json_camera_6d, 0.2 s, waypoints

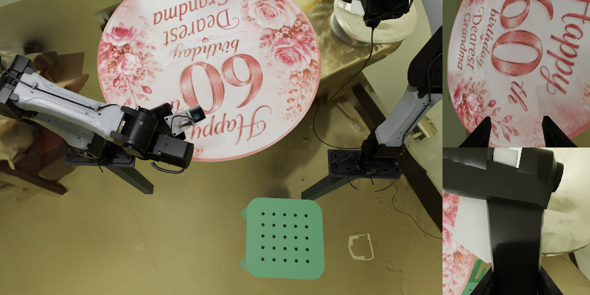R 445 -380 929, 1 8 100, 100 -3 0, 42. L -124 -80 842, 22 -43 88, 41 86 32, 55. Camera 1187, 0 -30 -95
{"right": {"position": [0.445, -0.380, 0.929], "rotation": [-0.028, -0.996, 0.082, 1.000, -0.028, -0.005], "gripper": 0.042}, "left": {"position": [-0.124, -0.080, 0.842], "rotation": [0.886, -0.291, -0.360, 0.409, 0.856, 0.317], "gripper": 0.055}}

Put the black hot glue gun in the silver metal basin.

{"right": {"position": [0.509, -0.409, 0.936], "rotation": [0.021, -0.999, 0.042, 0.999, 0.019, -0.044], "gripper": 0.000}, "left": {"position": [-0.080, -0.029, 0.852], "rotation": [0.886, -0.059, -0.460, 0.320, 0.797, 0.513], "gripper": 0.055}}
